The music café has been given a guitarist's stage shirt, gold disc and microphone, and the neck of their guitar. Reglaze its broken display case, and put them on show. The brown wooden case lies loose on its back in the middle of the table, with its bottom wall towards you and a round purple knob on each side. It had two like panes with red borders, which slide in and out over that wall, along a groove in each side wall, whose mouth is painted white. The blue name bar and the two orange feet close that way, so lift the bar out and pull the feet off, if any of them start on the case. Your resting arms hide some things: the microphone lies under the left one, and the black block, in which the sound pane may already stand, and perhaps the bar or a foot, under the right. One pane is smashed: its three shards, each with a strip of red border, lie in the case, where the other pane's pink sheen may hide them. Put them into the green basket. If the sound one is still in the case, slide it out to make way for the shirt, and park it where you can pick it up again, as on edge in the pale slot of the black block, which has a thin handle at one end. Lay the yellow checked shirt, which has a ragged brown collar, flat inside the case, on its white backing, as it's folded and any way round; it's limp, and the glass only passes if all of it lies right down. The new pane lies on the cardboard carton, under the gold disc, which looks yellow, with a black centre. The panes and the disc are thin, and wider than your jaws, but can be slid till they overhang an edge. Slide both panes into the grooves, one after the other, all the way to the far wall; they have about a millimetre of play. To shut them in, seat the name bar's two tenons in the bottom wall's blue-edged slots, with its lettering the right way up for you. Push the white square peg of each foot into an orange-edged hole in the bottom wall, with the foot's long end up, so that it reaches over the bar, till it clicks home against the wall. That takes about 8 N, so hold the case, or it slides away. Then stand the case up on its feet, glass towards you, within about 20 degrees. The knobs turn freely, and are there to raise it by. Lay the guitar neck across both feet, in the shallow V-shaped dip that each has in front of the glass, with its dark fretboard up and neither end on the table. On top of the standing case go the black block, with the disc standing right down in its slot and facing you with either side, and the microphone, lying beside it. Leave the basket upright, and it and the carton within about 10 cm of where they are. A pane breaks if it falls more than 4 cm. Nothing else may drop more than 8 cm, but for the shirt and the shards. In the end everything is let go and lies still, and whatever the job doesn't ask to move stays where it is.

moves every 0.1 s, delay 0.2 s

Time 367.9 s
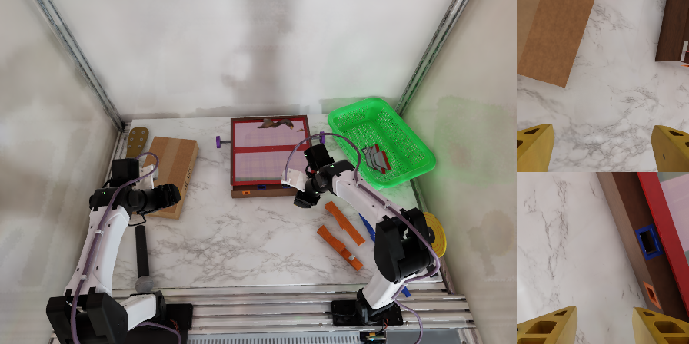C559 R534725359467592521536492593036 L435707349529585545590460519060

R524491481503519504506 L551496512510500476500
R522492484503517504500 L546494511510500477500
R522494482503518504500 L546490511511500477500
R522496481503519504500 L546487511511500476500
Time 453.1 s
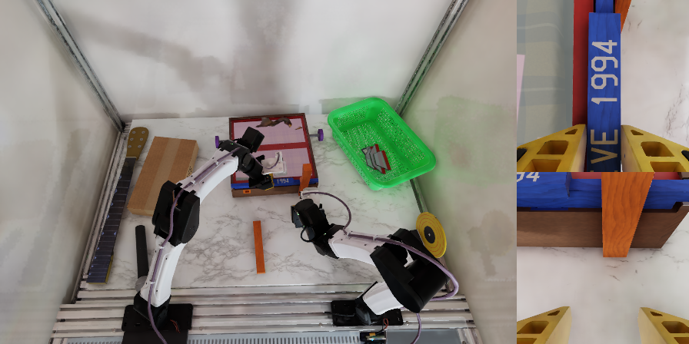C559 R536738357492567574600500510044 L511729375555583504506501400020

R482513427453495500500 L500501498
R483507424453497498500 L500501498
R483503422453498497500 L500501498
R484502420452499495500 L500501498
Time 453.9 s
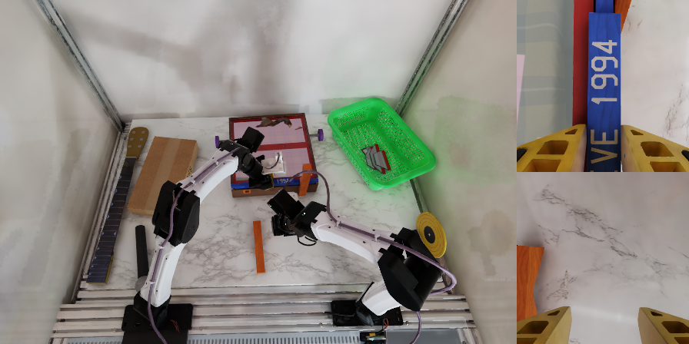C559 R519733337487594531598508516044 L511729375555583504506501400020

R495496435462503490500 L500500498
R490494437463504490500
R492494438464504489500
R489492442465504489500
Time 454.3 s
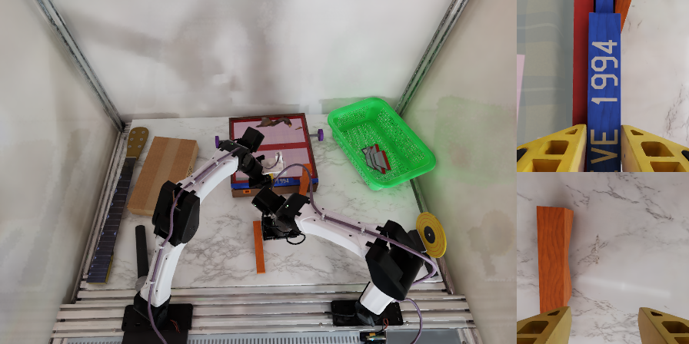C559 R511729329490599512599508515044 L511729375555583504506501400020

R492494444467504489500
R498496447470505489500
R503498450472505489500
R505498453473504489500
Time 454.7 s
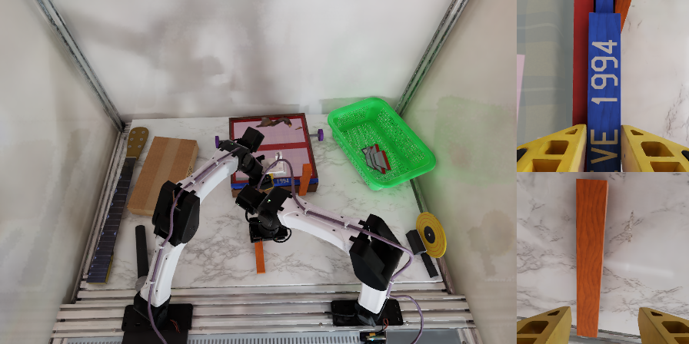C559 R503727326492600501599508514044 L511729375555583504506501400020

R506498455474504489500
R507498457475504490500
R508499456476504490500
R508499456476504489500
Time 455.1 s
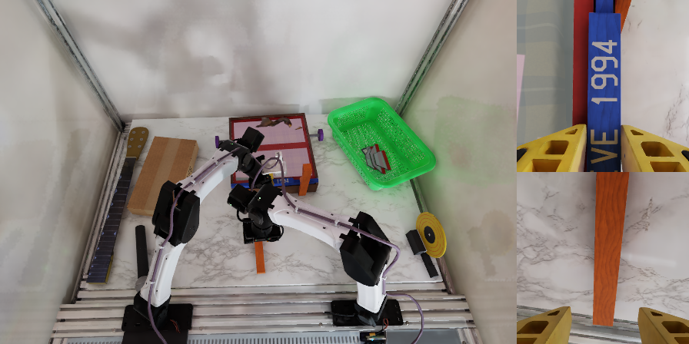C559 R498726323493600495599507513044 L511729375555583504506501400020

R507498457477503489500
R510499458477503490500
R514500459478504490500
R517500460478504490500
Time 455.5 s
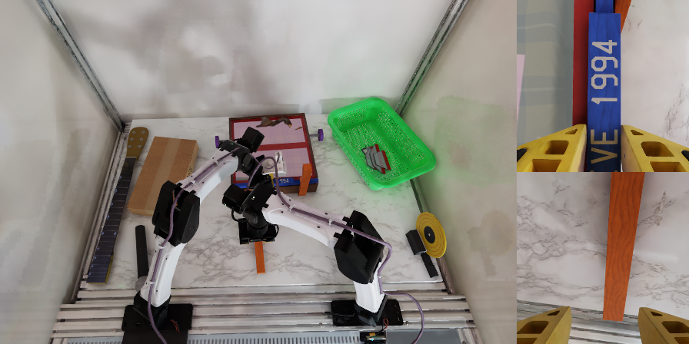C559 R496726322494600493599507512044 L511729375555583504506501400020

R516500461479504490500
R516500461479503490500
R516500462479503490500
R516500464481503490500
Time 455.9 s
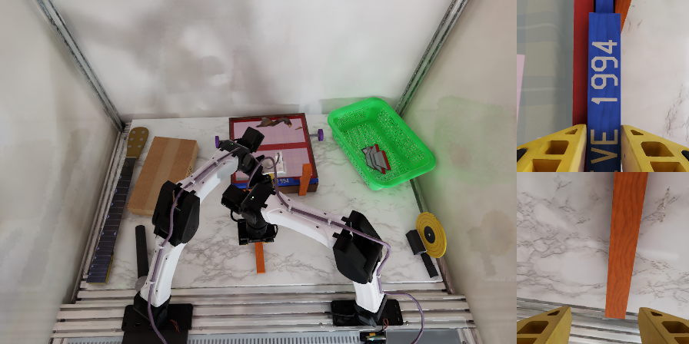C559 R495726322494599491599507512044 L511729375555583504506501400020

R516498468483502491500
R516496473486502492500
R515495479489501494500
R514496484492500494500
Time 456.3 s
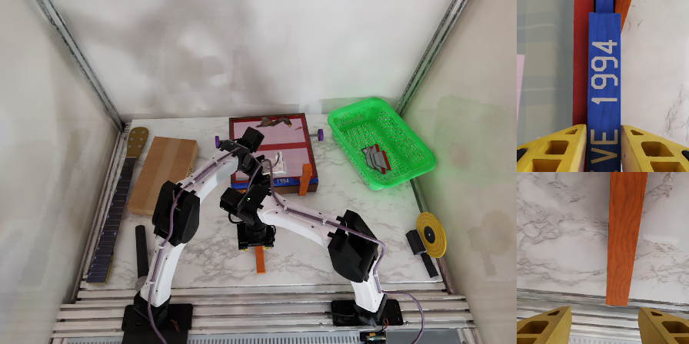C559 R496726316497598481599505509044 L511729375555583504506501400020

R513498489495500495500
R510499493497500496500
R507499496499500497500
R505500498
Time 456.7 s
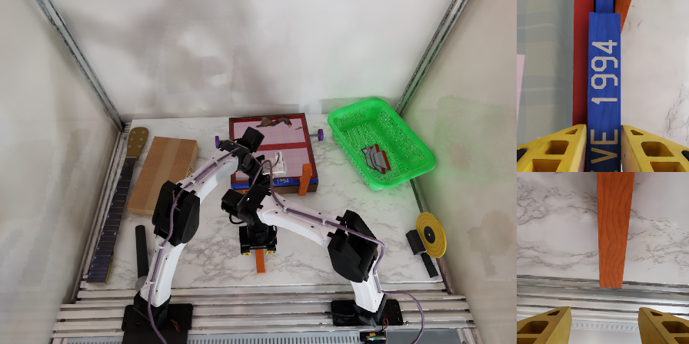C559 R498726313500597475600502508044 L511729375555583504506501400020

R503500500
hold
hold
hold
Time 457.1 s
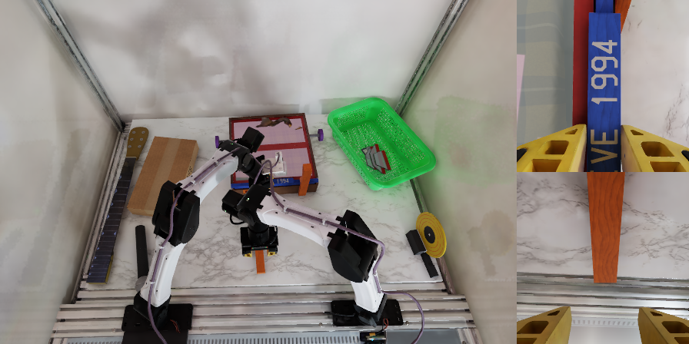C559 R499725312502596474600500508044 L511729375555583504506501400020

R497513504502500502500
R493524506503500503500
R490531508504500505500
R488530509504500505500
R489528509503500504500
R491525507502500503500
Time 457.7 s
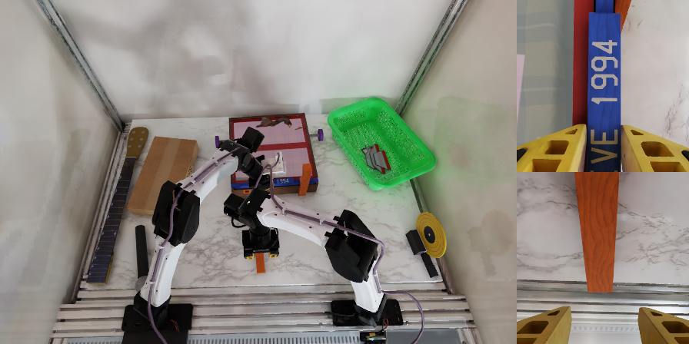C559 R500730312502596473600500508044 L511729375555583504506501400020

R494524506
R494518505
R494516505502500502500
R494516505
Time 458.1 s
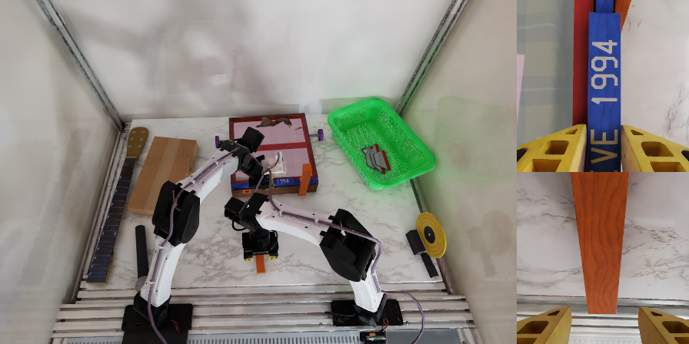C559 R500736312502596473600500508044 L511729375555583504506501400020

R496518504501500501500
R498519503
R497518504501500500500
R496515504
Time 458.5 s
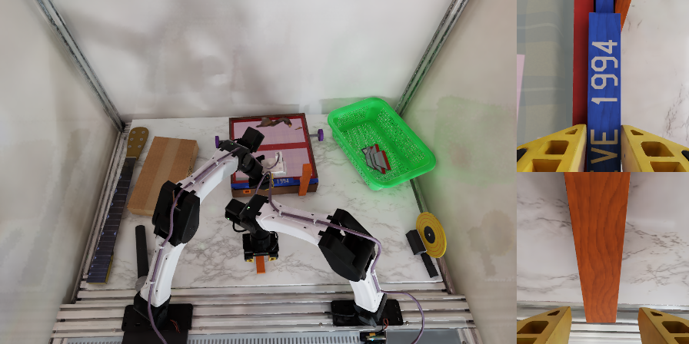C559 R500738312503596473600500508044 L511729375555583504506501400020

R495512505
R495510505
R495510505
R495509505
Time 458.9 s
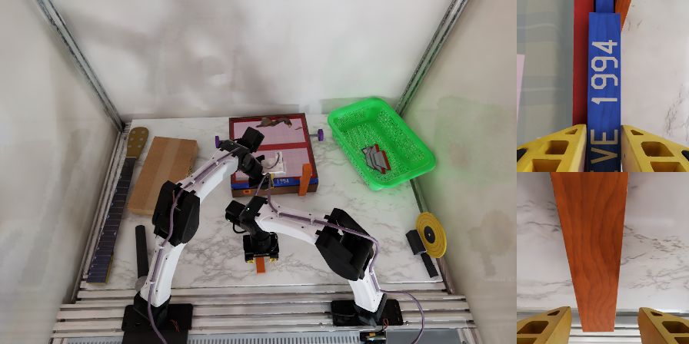C559 R501739311503596473600499508044 L511729375555583504506501400020

R495509505
R496508504
R498506503
R499503502
hold
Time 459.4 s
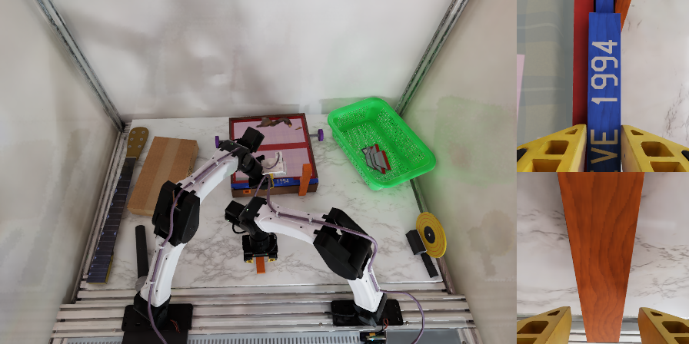C559 R500741312502596473600500508044 L511729375555583504506501400020

hold
hold
hold
L501500499
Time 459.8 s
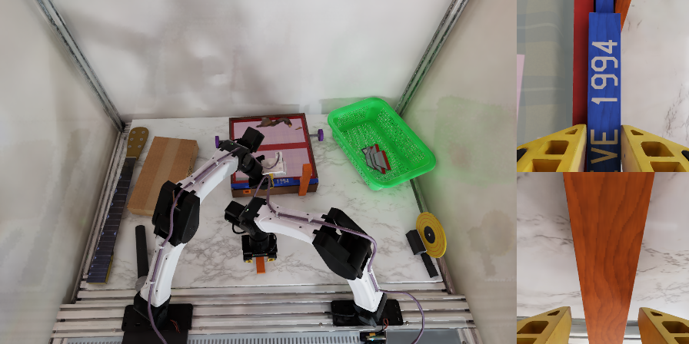C559 R499742312501597474600501508044 L511729375555583504506501400020

hold
L501501498500500500514
L500501496500500500506
L499502496499499501517
L498502498499497501510
L497490499498496501507
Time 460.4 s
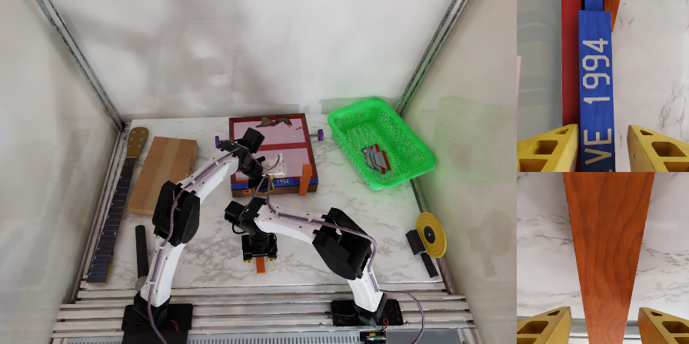C559 R499742312501597474600501508044 L510730373555583501503499400032

L496476500499495501500
L495460506500493500500
L494445514503491499500
L490448531507486497500
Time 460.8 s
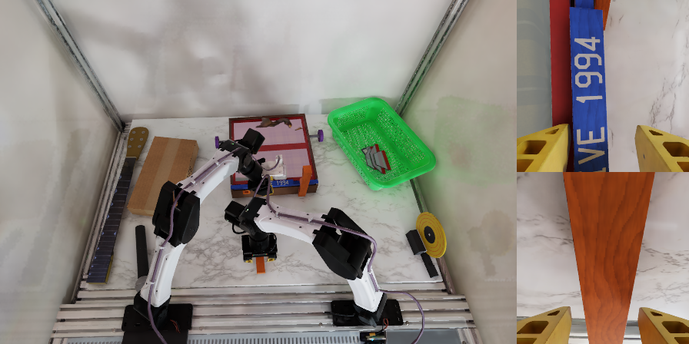C559 R499742312501597474600501508044 L509728370553585497502495400040

L485460547510480495500
L479471560512476495500
L472474569514472495500
L476474566515475495500
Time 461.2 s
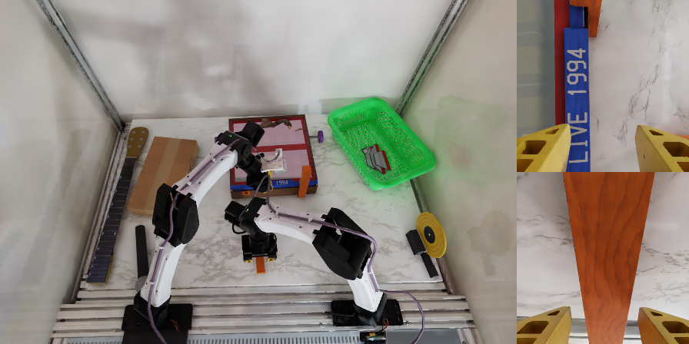C559 R499742312501597474600501508044 L508720370553585495506490401040

L473475569517474495500
L477475567519475496500
L470476572520471496500
L474477566520474497500
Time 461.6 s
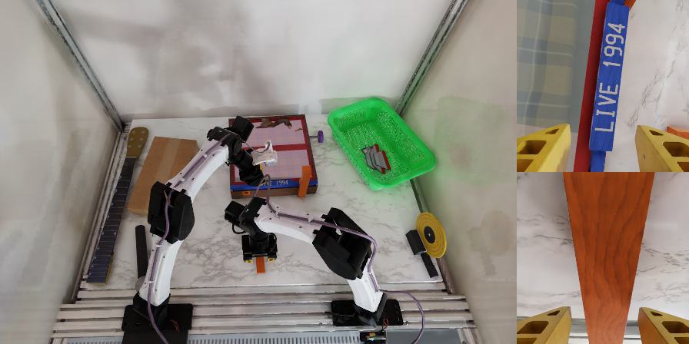C559 R499742312501597474600501508044 L502720376553585499519487403040

L467476569521470497500
L475472563521475497500
L479470559521478497500
L473469564522473498500
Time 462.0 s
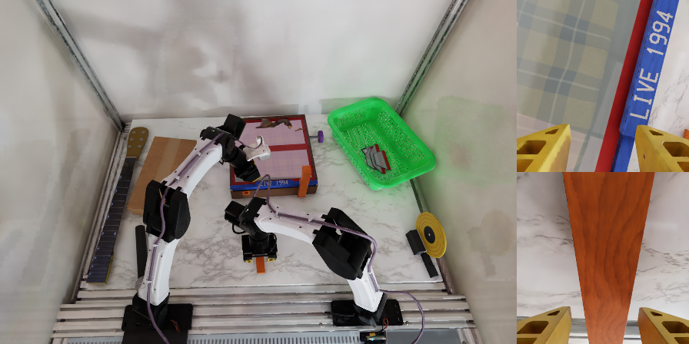C559 R499742312501597474600501508044 L496722382552585508535488407040

L464470569522467498500
L466470565522470498500
L472468561522475498500
L472468562523472498500
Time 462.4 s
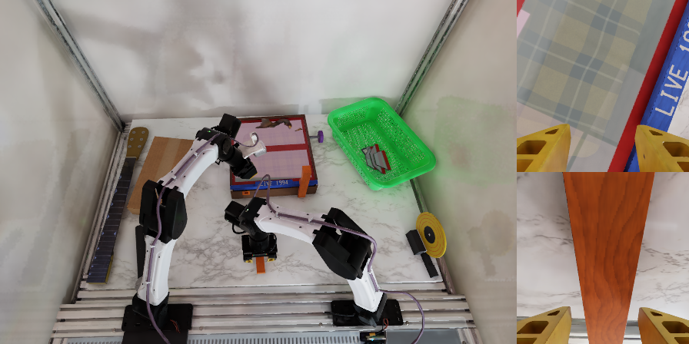C559 R499742312501597474600501508044 L492722386549586514545489411040

L467469563523467498500
L469468560523470498500
L473465558523475497500
L470464561524472497500
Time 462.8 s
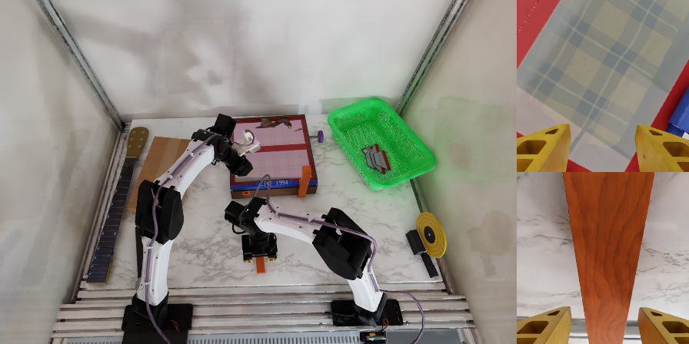C559 R499742312501597474600501508044 L487724390543587523559492420040

L465465562524466497500
L467466559524469497500
L472463556524474497500
L470462558525471497500
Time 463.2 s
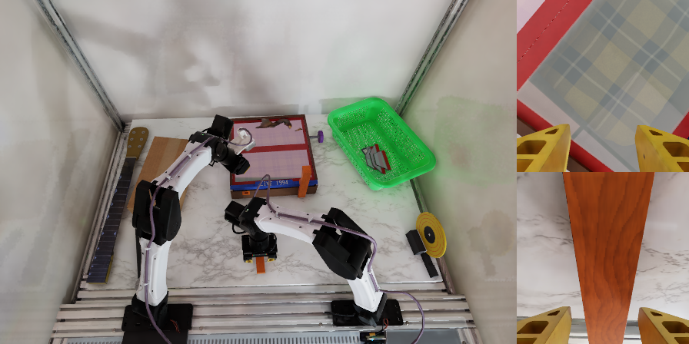C559 R499742312501597474600501508044 L484725392539587529568493427040

L473461555525474497500
L468462557525469497500
L471460555525472496500
L466462557526467496500
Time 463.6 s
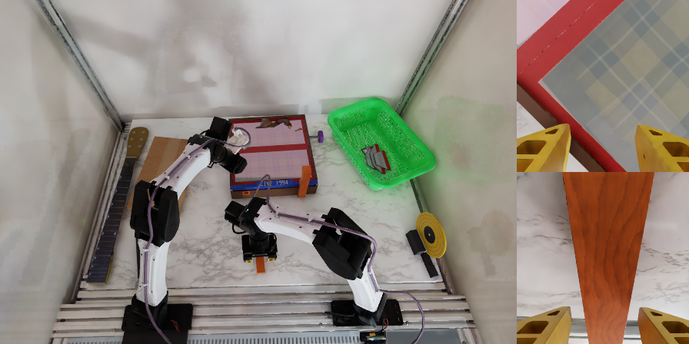C559 R499742312502597474600501508044 L481726394534588534576496436040

L470460554526472496500
L473458553525475496500
L469458554526472496500
L471457553526474496500
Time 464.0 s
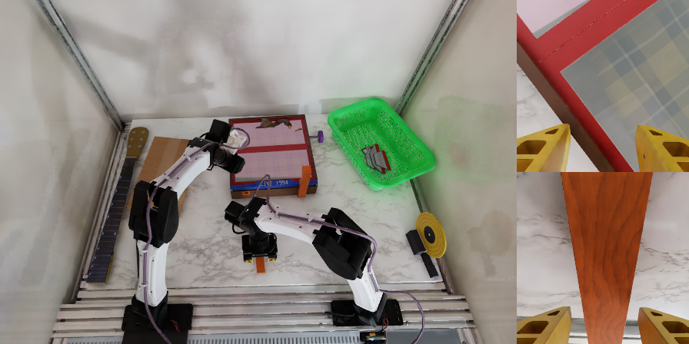C559 R499742312502596474600500508044 L478728396527587540585498447040

L466460553527468496500
L469458552527472496500
L465460552528467495500
L469456551528471495500
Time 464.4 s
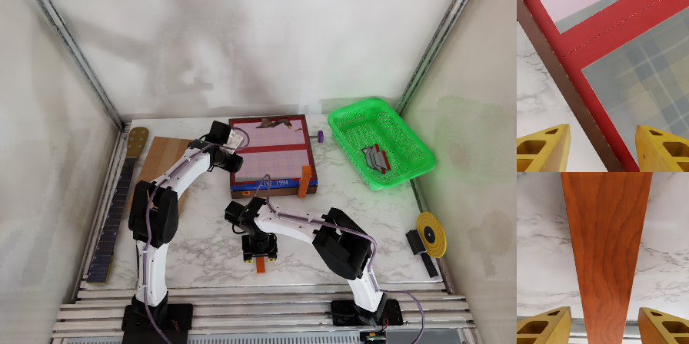C559 R499742312502596474600500508044 L475730398521587544590500457040

L472454550527475495500
L476454548526479496500
L472457547527475496500
L468460547527471496500
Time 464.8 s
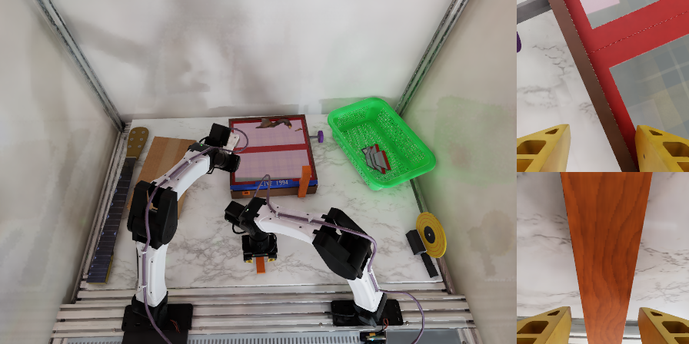C559 R499742312502596474600500508044 L472731399517586548594501466040

L466461547528469495500
L469461545526473496500
L468463544526473497500
L466465543525473499500
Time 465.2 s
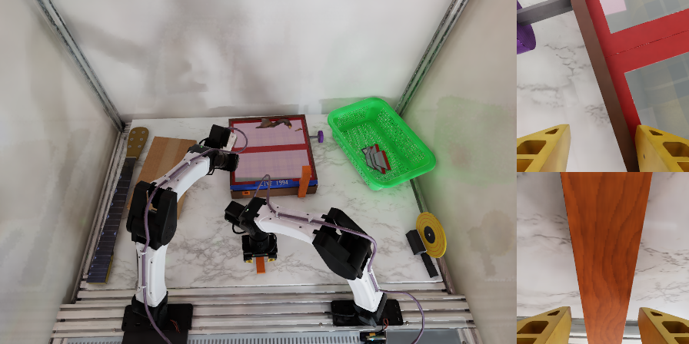C559 R499742312502596474600500508044 L471731401513584552597500476040

L464467542525473499500
L463469541525472499500
L461472540524472500500
L461472540523473501500
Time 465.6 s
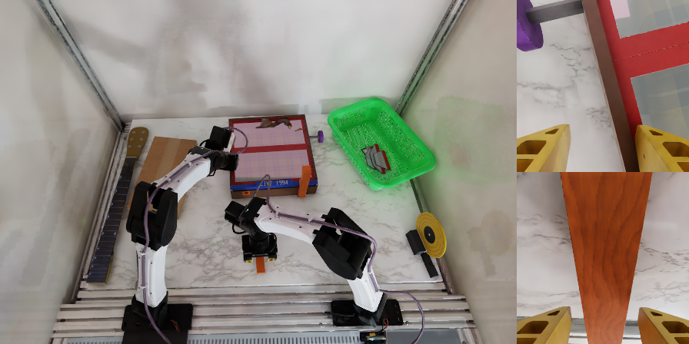C559 R499742312502596474600500508044 L471731401511583555598499482040

L462471540522475501500
L462471539522477502500
L462471539522478502500
L462471539522478502500
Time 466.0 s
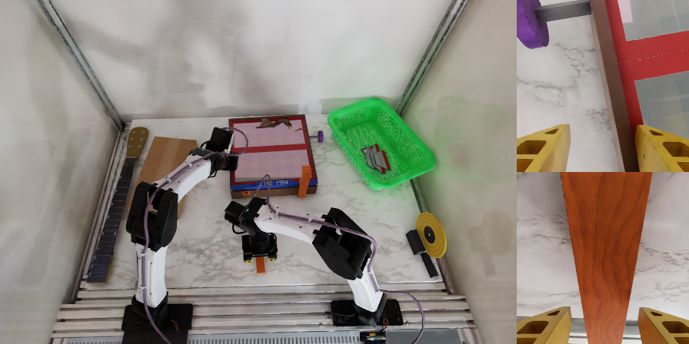C559 R499742312502596474600500508044 L471731401510582556599498487040

L462471539522479502500
L462471539521479502500
L463471539521479503500
L463471538521479503500
